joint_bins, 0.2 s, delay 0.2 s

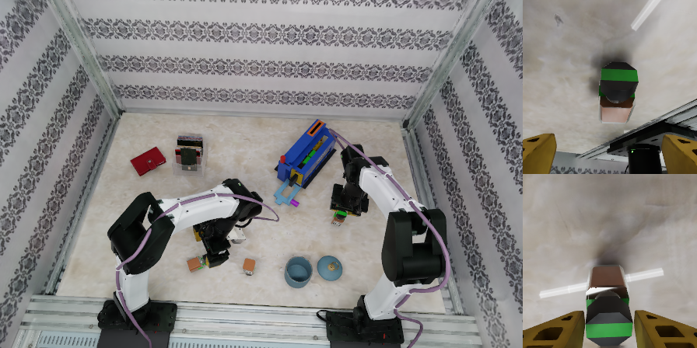R joints 7 100 71 -59 -1 20, 314 -261 80, 3 1 -100, -22 -98 -2, 29. L joints -49 111 77 -85 -6 11, 171 140 77, -24 43 -87, -87 -50 -1, 67. Camera -121 -27 954, 53 2 -85, 5 -100 1

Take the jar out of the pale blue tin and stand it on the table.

128 129 129 128 128 128 137 128 128 128 128 128 128 181
